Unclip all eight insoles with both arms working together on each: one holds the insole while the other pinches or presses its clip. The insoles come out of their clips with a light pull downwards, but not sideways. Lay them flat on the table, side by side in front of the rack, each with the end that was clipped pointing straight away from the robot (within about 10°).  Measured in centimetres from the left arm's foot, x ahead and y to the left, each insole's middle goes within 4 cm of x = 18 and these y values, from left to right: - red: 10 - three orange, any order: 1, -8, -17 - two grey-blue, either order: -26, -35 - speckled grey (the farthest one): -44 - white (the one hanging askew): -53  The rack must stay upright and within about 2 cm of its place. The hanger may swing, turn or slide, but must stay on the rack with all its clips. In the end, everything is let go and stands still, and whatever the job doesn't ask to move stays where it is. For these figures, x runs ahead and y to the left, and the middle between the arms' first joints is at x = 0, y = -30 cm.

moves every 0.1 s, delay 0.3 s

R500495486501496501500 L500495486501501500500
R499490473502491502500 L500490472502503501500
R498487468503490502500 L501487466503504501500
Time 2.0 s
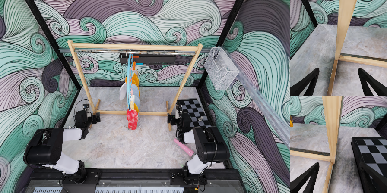C549 R551696382488537592599499513092 L400698382489551585599500512092

R493481468505486502500 L505483466505505501500
R488482467504482502500 L508485465505505501500
R488488472502484502500 L509492471502505501500
R480487476502482502495 L518494475502506501500
R473487479501479502495 L528497478502507501500
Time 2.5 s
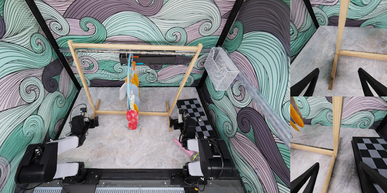C549 R552691372481533592598501520092 L401694372491547588600501510092

R476491482500482502500 L527501480501506501500
R474487487500482502493 L527500483502504502500
R471486490500481503493 L528500486503501502500
R471482494502482502500 L527500486503500501500
R469473496505481503493 L526498486504499501500
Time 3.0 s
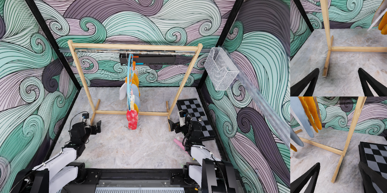C549 R546684364461527588592503540085 L411690362501542591600502498092

R467469496506480503493 L525495488505498501500
R470470496506481503500 L522496489505497501500
R469469496506481503494 L523495489506497500500
R467469495506480503494 L524494490507496500500
R469471495506481503500 L523492492507497499500
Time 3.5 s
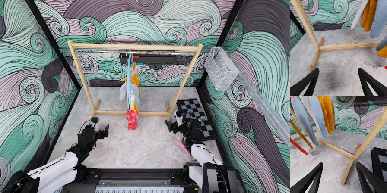C549 R537679362444525579583506556075 L427690356509539592599505488092

R470471495505481503493 L523491492508497499500
R470472494505481503493 L525487493509496498500
R471473495505482503500 L525484494510497497500
R470472494505482503494 L529482495510497496500
R470471494505481503494 L531478496511497494500
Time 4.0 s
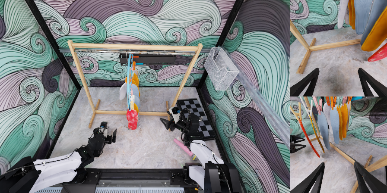C549 R526670361428518567568506573065 L440692350514537592598509482092

R472472495505482504500 L531477496510497494500
R472471494505482504493 L532479495510498494500
R471471493505481504493 L533480494509498495500
R472470494505482504500 L531484494508499495500
R472468494506482504493 L532483494508499495500
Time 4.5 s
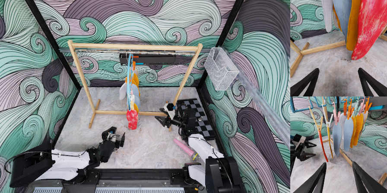C549 R515661359415512550551504586057 L454691344519531593596513476092

R474471494505483504493 L529484494508499495500
R476473494505484504500 L529486494507499496500
R482478495504488504500 L521487496506498497500
R484480495503489503494 L511488499505497497500
R485480495503490503494 L503490501504497498500
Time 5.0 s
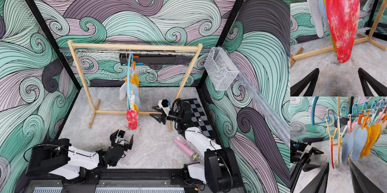C549 R505653358405507532532501595046 L468688340524524594595514472092

R486480497503490503500 L499493502503497499500
R488482498503492503500 L499495502502497499500
R489485498502493502500 L499496502
R490486498503493502500 L500496502
R490485498503493502500 L500496502
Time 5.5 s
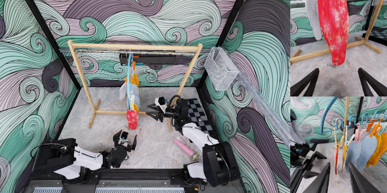C549 R499648356402503520520499598040 L473686339525520595595512472092

R491486499502494502500 L500496502
R492488498502495501500 L500497502
R494489499502496501500 L500496502
R496491500501497501500 L500496502
R497493500 L500496502
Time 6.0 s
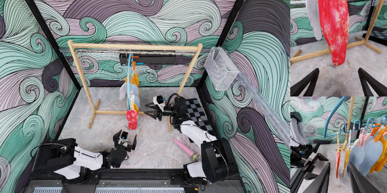C549 R496645356401501513513498599040 L472686339525520595595512473092

R497494501 L500496502
R498493501 L500496502
R498493501 L500496502
R498493501 L500497501
R498493501 L500498501
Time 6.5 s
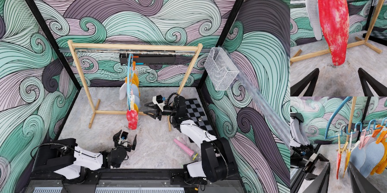C549 R495645355401501512512498599040 L472686339525520595595513473092

R498493501
R498494501
R498497500
hold
hold
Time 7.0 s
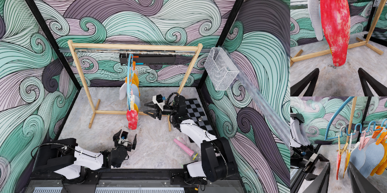C549 R495644356401500511511497599040 L472685340523519596596512474092

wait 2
R495503505502499500500
R491505511503499500500
R486506512503499500500 L503501506
R484504511504500500500 L505502512
R483499507505500500500 L507503519
R484497506505502500500 L507503521
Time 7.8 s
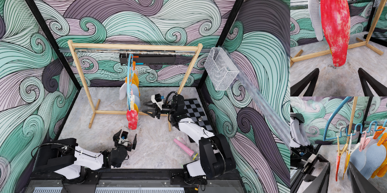C549 R493645357400500509509497600040 L473685340523518596596512475092

R487497506504503500500 L508502519499503498500
R490499506503503500500 L509501515499504498500
R492500507503503500500 L509500512499504498500
R493500507503503500500 L508501510500503498500
R494500506503503500500 L506502509500503499500
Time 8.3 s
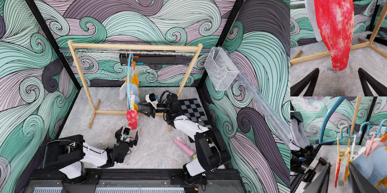C549 R486645358400500506506496600040 L474687347521518596596513477092

R494499505503503500500 L505503510499503499500
R494499505503503500500 L505501510499503499500
R495499505503503500500 L505500508499503499500
R498500505502503500500 L505501505
R500500505502503500500 L503502503
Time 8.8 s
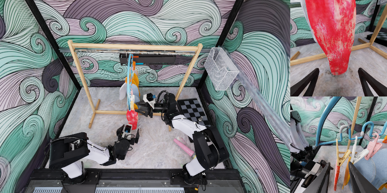C549 R483645358400500506506496600040 L475687350521518596596512476092

R500500505502503500500 L502502502
R500500505502503500500 L502502502
R500500504502502500500 L502502502
R500500504502502500500 L501502502
R500500504502502500500 L501501502
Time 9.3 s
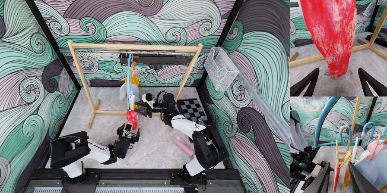C549 R482645359400500507507496600040 L476687351522518596596512475092

R500500504502502500500 L501501502
R500500504502502500500 L502501501
R501500504502502500500 L501501501
R501500503 L501501501
R501499502 L501501502
R501499502 L501501502
L501501502
L501501501
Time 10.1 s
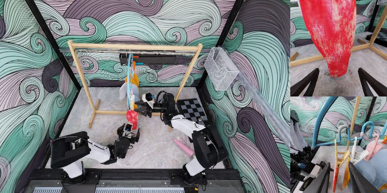C549 R482645359400500508508495600040 L476687351522518596596512475092

L501501502
hold
hold
hold
hold
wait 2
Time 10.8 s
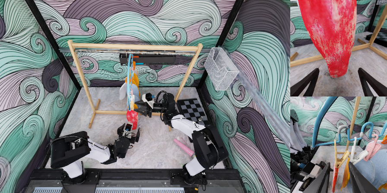C549 R482645360400500508508494599040 L476687352523519595596512475092

hold
hold
hold
hold
R499499501500498500500
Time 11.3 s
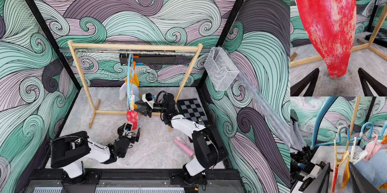C549 R482645360400500509509494599040 L477687352524519595596511473092

R497499502500496500500
R494500502499496500500 L499501501
R491504501498496499500 L499501503
R489506499498497499500 L500502507
R488505498498497499500 L501503510
R490505497498497499500 L503502508
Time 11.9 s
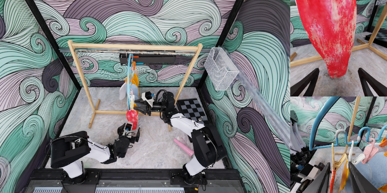C549 R481644361400499508508492599040 L477687352524519595596511474092

R492506498 L505499508
R493506499 L507498507
R493506499 L506499509
R493506499 L506500509
R493506500 L506500509
